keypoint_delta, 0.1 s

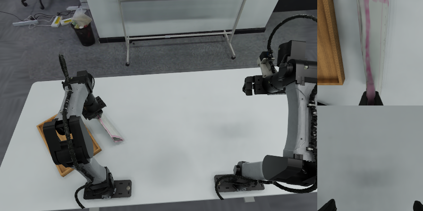R 354 574 440, -1 88 48, 100 -1 2, 93. L -300 758 435, 0 100 3, 77 -2 64, 9. Camera 891, -2 84 54, 100 3 0

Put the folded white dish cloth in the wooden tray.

R500500500 L454475501495500486507499498
